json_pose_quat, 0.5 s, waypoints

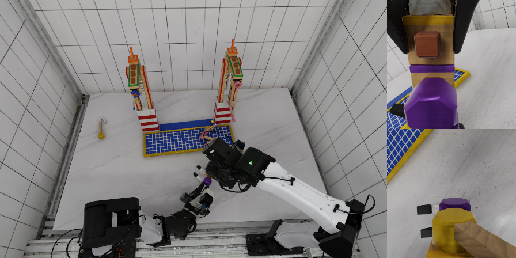R 206 -87 201, 35 23 -91, -51 -77 -39, 31. L 185 -57 134, 85 -53 -3, -50 -78 -37, 11. Camera -99 -2 933, 55 -2 -83, -4 -100 0
{"right": {"position": [0.206, -0.087, 0.201], "rotation": [0.165, -0.932, 0.295, -0.133], "gripper": 0.031}, "left": {"position": [0.185, -0.057, 0.134], "rotation": [0.061, 0.640, -0.327, 0.693], "gripper": 0.011}}

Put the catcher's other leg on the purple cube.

{"right": {"position": [0.204, -0.089, 0.201], "rotation": [0.155, -0.932, 0.297, -0.139], "gripper": 0.000}, "left": {"position": [0.185, -0.056, 0.132], "rotation": [0.059, 0.640, -0.329, 0.692], "gripper": 0.000}}
